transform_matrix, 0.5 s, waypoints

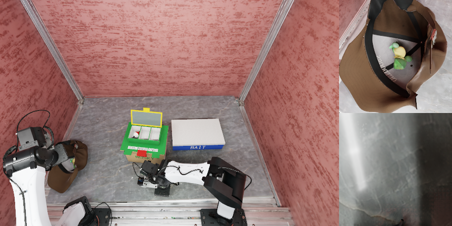R 120 -28 15, 0 6 -100, 100 -7 0, 47. L 183 402 228, 41 26 -87, 53 -85 0, 41. Camera -117 -56 892, 63 0 -77, 0 -100 1
right matrix: 0.069 0.998 -0.001 0.120 0.996 -0.069 0.064 -0.028 0.063 -0.005 -0.998 0.015; gripper: 0.047
left matrix: 0.742 0.528 0.412 0.183 0.461 -0.849 0.258 0.402 0.487 -0.002 -0.874 0.228; gripper: 0.041

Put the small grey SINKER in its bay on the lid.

right matrix: 0.069 0.998 0.000 0.120 0.996 -0.069 0.062 -0.028 0.062 -0.004 -0.998 0.015; gripper: 0.025
left matrix: 0.742 0.528 0.413 0.183 0.460 -0.849 0.259 0.402 0.487 -0.002 -0.873 0.229; gripper: 0.040
